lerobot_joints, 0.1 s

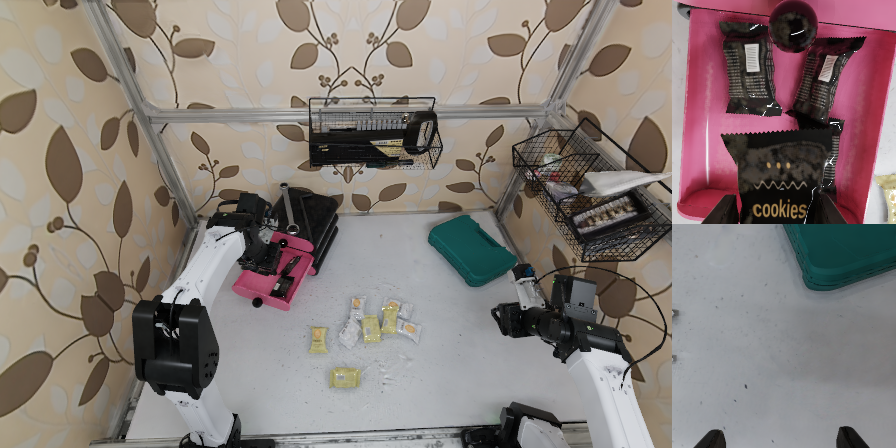R joints -19 47 42 -48 -15 -19, 235 -339 180, 64 5 -76, 8 -100 0, 55. L joints -8 99 89 -59 2 8, 398 243 187, 35 -8 -93, -28 -96 -3, 38. Camera -127 76 870, 69 -2 -72, -4 -100 0
{"right_j1.pos": -18.8, "right_j2.pos": 46.5, "right_j3.pos": 42.1, "right_j4.pos": -47.6, "right_j5.pos": -14.7, "right_j6.pos": -18.6, "right_grip.pos": 61, "left_j1.pos": -8.1, "left_j2.pos": 99.2, "left_j3.pos": 89.3, "left_j4.pos": -59.1, "left_j5.pos": 1.6, "left_j6.pos": 7.7, "left_grip.pos": 42}

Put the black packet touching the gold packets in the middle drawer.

{"right_j1.pos": -18.8, "right_j2.pos": 46.5, "right_j3.pos": 42.1, "right_j4.pos": -47.6, "right_j5.pos": -14.7, "right_j6.pos": -18.6, "right_grip.pos": 62, "left_j1.pos": -2.6, "left_j2.pos": 106.8, "left_j3.pos": 91.6, "left_j4.pos": -53.3, "left_j5.pos": 6.9, "left_j6.pos": 18.1, "left_grip.pos": 38}
